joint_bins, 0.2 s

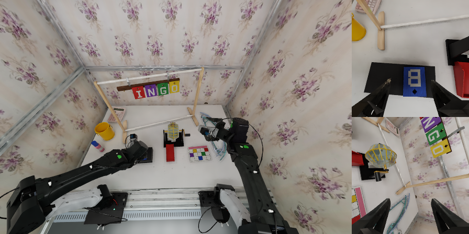R joints -7 57 48 -19 -39 -77, 317 -237 275, 76 54 -36, 55 -24 80, 79. L joints -48 70 42 -38 -32 -48, 243 167 115, 63 10 -77, 13 -99 -2, 79. Camera -56 -60 791, 64 -2 -77, -2 -100 1

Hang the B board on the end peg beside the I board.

128 128 128 129 127 128 223 126 137 119 144 127 126 220
